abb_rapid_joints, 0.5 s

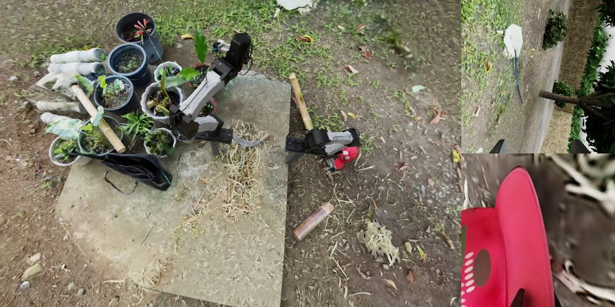R joints -72 205 92 61 3 94, 103 -596 60, 13 -59 -79, -17 77 -61, 17. L joints -33 55 64 -30 -24 -103, 304 139 850, 94 -11 -32, 33 3 94, 51. Camera -410 110 1578, 28 3 -96, 13 -99 1
T_ROB_R: MoveAbsJ [-72.0,205.3,91.5,61.3,3.3,93.9], vmax, fine, tool0;
T_ROB_R: g_MoveTo 17.1;
T_ROB_L: MoveAbsJ [-32.6,55.1,64.1,-29.7,-24.2,-103.2], vmax, fine, tool0;
T_ROB_L: g_MoveTo 51.3;

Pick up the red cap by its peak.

T_ROB_R: MoveAbsJ [-72.4,190.4,77.3,55.8,2.5,93.2], vmax, fine, tool0;
T_ROB_R: g_MoveTo 0.0;
T_ROB_L: g_MoveTo 50.3;
